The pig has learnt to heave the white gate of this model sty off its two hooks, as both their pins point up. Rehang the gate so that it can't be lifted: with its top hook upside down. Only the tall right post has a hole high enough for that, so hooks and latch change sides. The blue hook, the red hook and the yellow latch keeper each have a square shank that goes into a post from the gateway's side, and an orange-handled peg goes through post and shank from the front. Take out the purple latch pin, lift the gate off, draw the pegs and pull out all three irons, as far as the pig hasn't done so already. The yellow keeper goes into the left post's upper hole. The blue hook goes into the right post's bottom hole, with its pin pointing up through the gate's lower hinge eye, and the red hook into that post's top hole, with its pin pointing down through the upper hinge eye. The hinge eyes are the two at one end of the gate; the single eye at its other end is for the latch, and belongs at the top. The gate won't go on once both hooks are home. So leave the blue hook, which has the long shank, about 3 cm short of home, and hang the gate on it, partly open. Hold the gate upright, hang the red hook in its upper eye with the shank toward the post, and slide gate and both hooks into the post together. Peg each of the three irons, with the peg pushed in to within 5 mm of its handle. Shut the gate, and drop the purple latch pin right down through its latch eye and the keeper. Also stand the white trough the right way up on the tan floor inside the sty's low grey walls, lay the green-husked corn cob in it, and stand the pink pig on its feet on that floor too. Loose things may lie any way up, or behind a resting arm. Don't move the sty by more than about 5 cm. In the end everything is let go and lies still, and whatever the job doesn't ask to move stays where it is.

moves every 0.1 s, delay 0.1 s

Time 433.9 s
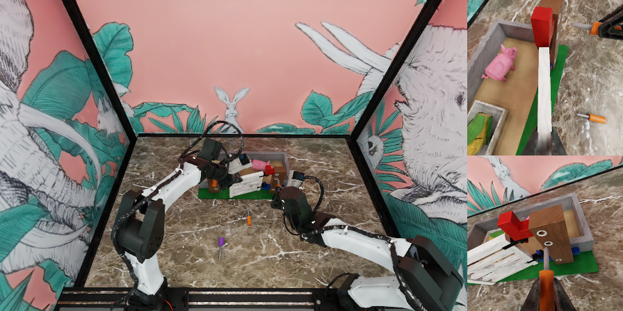C550 R543689359484547587595533500014 L510690367571566524525508404012

R494493510501496501490 L499501495
R493492508501497501490 L499501495
R493491508501497501490 L499501495
R494491508 L499501495
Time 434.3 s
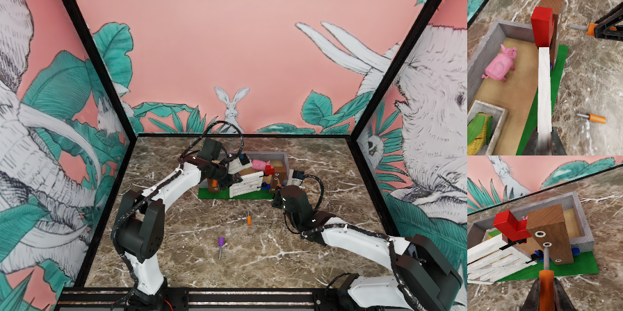C550 R542690360483547586595533501014 L510690367571566524525508404012

R495492507 L499501495
R496493507 L499501495
R496493507 L499501495
R496493507 L499501495
R496493507 L499501495
R496493507 L499501495
